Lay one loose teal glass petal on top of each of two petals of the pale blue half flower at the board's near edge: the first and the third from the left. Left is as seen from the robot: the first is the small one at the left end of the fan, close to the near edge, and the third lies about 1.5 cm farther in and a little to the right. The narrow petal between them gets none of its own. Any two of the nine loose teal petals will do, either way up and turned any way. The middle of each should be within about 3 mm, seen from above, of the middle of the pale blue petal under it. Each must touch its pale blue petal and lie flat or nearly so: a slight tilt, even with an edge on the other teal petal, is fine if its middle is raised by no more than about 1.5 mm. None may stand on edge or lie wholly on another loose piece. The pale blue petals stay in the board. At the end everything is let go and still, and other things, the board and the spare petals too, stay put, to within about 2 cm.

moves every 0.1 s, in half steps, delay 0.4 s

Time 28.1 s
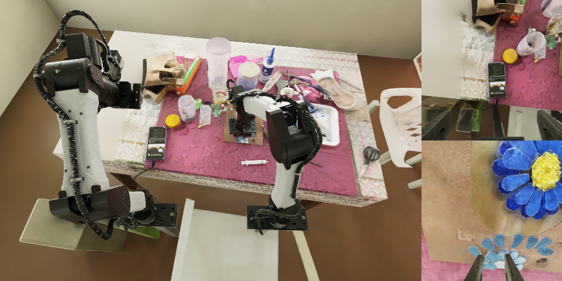C563 R529707362499600500600501501023 L435634354503588547600498496094

R515454426490502497500
R511476458492502497500
R507488478
R501496488497500498500
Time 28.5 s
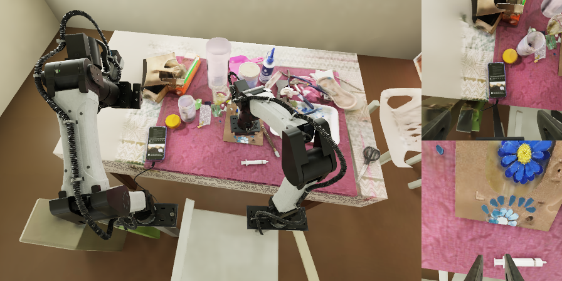C563 R528691354497600505600502502023 L435634354503588547600498496094

R500500493
R500504497
R498510499496500499500
R500512500
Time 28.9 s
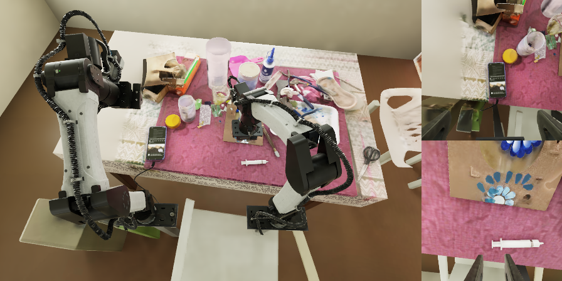C563 R530689348499600500600501501023 L435634354503588547600498496094

R499508502
hold
R498496503
R499496504
